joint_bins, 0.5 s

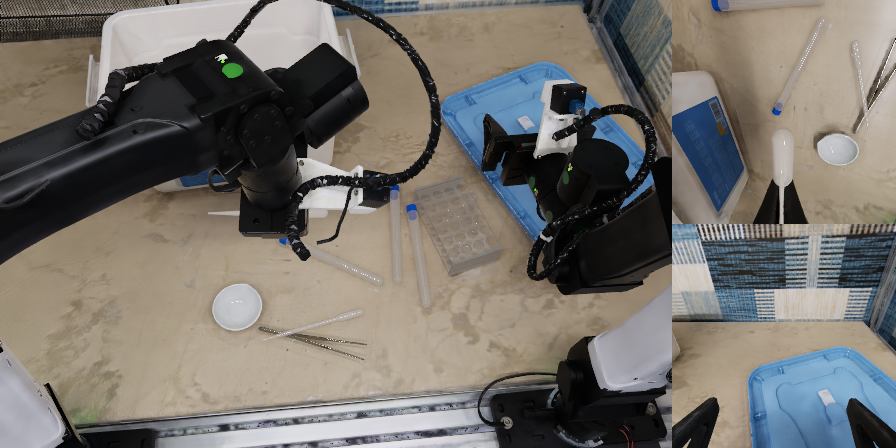R joints -2 88 12 70 -4 2, 368 -305 126, 99 4 -12, 3 -100 -3, 94. L joints -56 99 92 -73 -11 41, 223 27 173, 24 -5 -97, -96 10 -24, 4. Camera -119 -1 714, 51 -5 -86, -9 -100 0

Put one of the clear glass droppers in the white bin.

128 128 128 128 128 128 255 156 139 155 126 124 130 0
